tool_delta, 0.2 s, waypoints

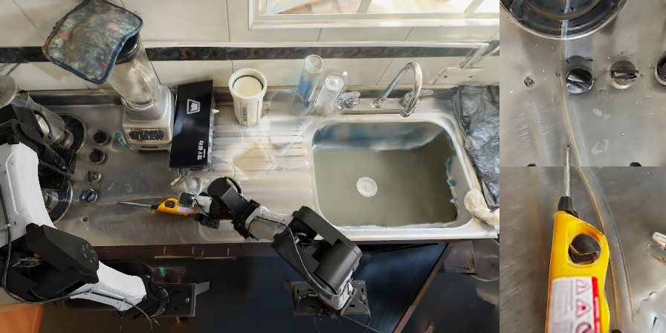R -169 812 180, -81 57 13, 16 1 99, 39. L -475 674 230, -22 97 1, 7 0 100, 55. Camera 841, 0 93 37, 100 0 0

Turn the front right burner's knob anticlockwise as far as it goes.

R492499507502501498461 L503500503501501499501
